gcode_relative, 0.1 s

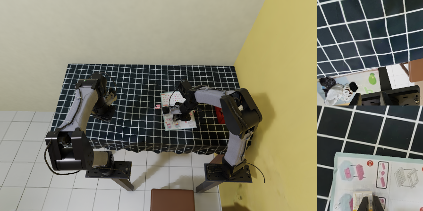R 267 -37 23, -12 44 -89, 97 23 -2, 7. L 201 293 137, -1 0 -100, -25 -97 0, 25. Camera -174 30 879, 52 2 -85, 3 -100 -1

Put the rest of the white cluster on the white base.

T1 G91 G1 X1.7 Y0.6 Z0.9 A0.2 B-0.4 C0.1 S8.0
T2 G91 G1 X0.0 Y0.0 Z0.0 A0.0 B0.0 C0.0 S26.2
